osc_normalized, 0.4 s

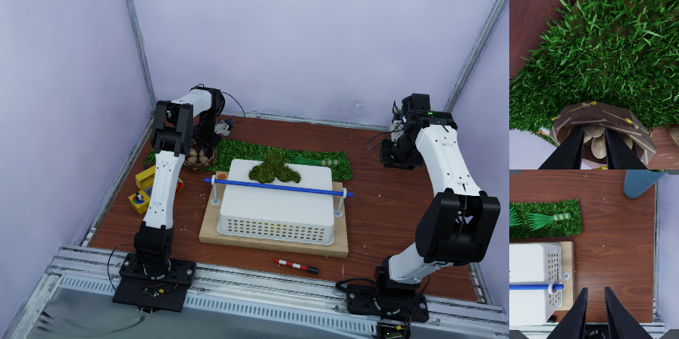R 292 -294 225, 43 0 -90, 0 -100 0, 26. L 471 293 36, 4 16 -99, -62 -77 -15, 27. Camera -440 -13 882, 70 9 -71, 15 -99 1

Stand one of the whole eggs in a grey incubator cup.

[0.000, 0.000, 0.000, 0.000, 0.000, 0.000, 0.44, -0.051, 0.007, 0.313, 0.052, -0.107, 0.117, 0.55]
